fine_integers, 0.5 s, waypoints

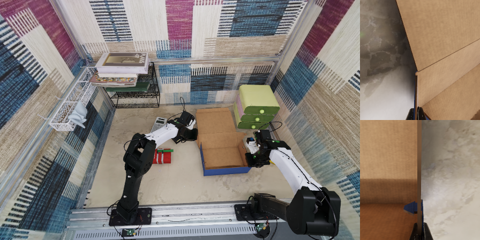R 212 -322 91, 15 1 -99, 3 -100 -1, 5. L 396 -44 71, 18 -54 -82, -29 -83 48, 2. Camera -109 46 883, 63 0 -78, -3 -100 -3
21201,-32161,9128,-31252,-463,-2313,487,39625,-4421,7066,25523,-3117,3422,243

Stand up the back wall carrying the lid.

21189,-32170,9125,-31260,-510,-2305,0,38617,-4596,9070,25071,-4363,7213,0
